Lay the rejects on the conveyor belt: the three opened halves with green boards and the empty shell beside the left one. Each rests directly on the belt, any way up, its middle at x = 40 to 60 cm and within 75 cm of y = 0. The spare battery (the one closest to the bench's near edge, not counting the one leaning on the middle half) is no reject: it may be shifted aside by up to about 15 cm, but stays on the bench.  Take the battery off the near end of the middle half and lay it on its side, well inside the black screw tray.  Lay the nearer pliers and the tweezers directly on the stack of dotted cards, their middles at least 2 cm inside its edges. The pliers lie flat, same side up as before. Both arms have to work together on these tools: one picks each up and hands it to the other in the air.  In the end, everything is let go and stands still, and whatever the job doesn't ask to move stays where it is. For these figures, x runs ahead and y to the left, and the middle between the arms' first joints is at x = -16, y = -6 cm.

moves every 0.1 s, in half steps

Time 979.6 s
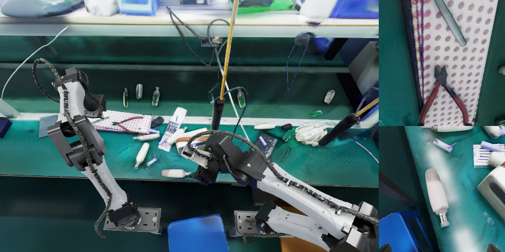C559 R498672311439576522533499594076 L399680375505598521515478596032

L510474507508500502500
L505480504
L500492500
hold
hold
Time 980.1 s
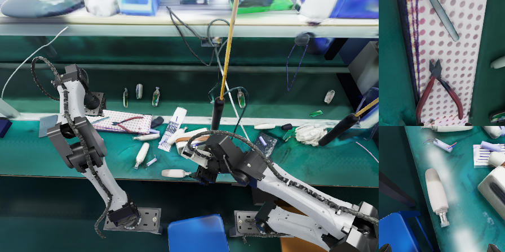C559 R498672311439576522533499594076 L400677376504597524515476596032

hold
hold
hold
hold
hold
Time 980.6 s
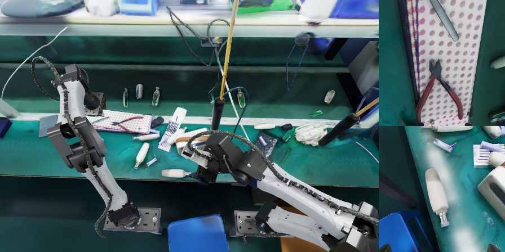C559 R498672311439576522533499594076 L400677376504597524515476596032

hold
hold
hold
hold
hold
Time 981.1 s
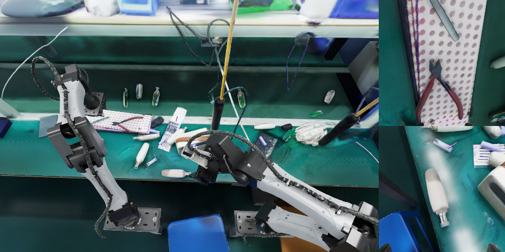C559 R498672311439576522533499594076 L400677376504597524515476596032

done
